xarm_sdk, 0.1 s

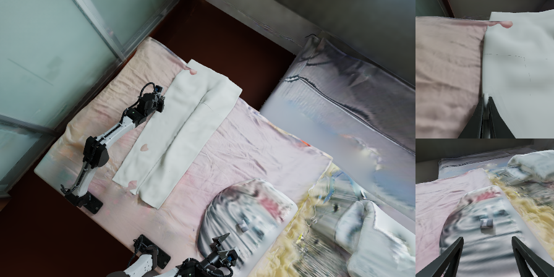R 307 -503 183, 79 -35 -50, -41 -91 -1, 79. L 693 233 25, 76 9 -64, 12 -99 0, 9. Camera 491 -248 1194, 13 11 -99, 58 -81 -1
right.set_servo_cartesian([307.4, -502.6, 183.1, -179.1, -59.8, -25.0])
right.set_gripper_position(718)
left.set_servo_cartesian([693.2, 233.3, 24.6, 180.0, -50.4, 6.8])
left.set_gripper_position(81)

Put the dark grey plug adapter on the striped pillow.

right.set_gripper_position(717)
left.set_servo_cartesian([693.1, 233.2, 26.8, 179.9, -50.4, 6.4])
left.set_gripper_position(303)
